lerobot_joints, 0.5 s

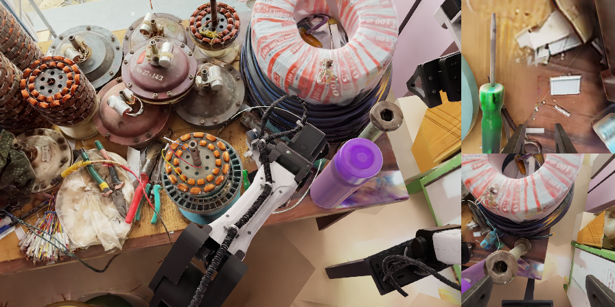R joints -12 78 99 -85 -5 -11, 275 -353 310, 45 -1 -89, 0 -100 1, 94. L joints -59 133 104 -56 -10 -63, 269 -75 19, 20 1 -98, 8 -100 1, 31. Camera 88 86 870, 31 -12 -94, -36 -93 0
{"right_j1.pos": -12.4, "right_j2.pos": 77.6, "right_j3.pos": 98.8, "right_j4.pos": -84.9, "right_j5.pos": -5.3, "right_j6.pos": -11.3, "right_grip.pos": 100, "left_j1.pos": -58.6, "left_j2.pos": 132.6, "left_j3.pos": 104.5, "left_j4.pos": -56.0, "left_j5.pos": -10.0, "left_j6.pos": -62.5, "left_grip.pos": 33}

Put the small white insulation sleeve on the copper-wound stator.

{"right_j1.pos": -12.4, "right_j2.pos": 77.6, "right_j3.pos": 98.8, "right_j4.pos": -84.9, "right_j5.pos": -5.3, "right_j6.pos": -11.3, "right_grip.pos": 100, "left_j1.pos": -58.6, "left_j2.pos": 132.6, "left_j3.pos": 104.3, "left_j4.pos": -56.7, "left_j5.pos": -8.6, "left_j6.pos": -62.7, "left_grip.pos": 34}
